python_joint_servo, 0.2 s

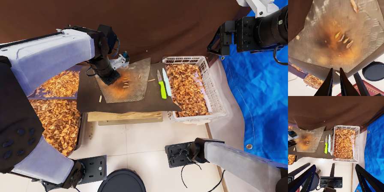R joints -12 76 99 -84 -7 -12, 274 -269 331, 49 2 -87, 3 -100 -1, 95. L joints -22 109 81 -55 0 32, 351 87 80, 10 -4 -99, -80 -59 -6, 18. Camera 60 8 549, 39 -12 -91, -14 -99 7
right.servo_j([-0.210, 1.330, 1.723, -1.467, -0.118, -0.209])
right.gripper.move(0.095)
left.servo_j([-0.386, 1.911, 1.414, -0.965, 0.007, 0.551])
left.gripper.move(0.018)

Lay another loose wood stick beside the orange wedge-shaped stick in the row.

left.servo_j([-0.315, 1.685, 1.204, -0.871, 0.015, 0.109])
left.gripper.move(0.019)
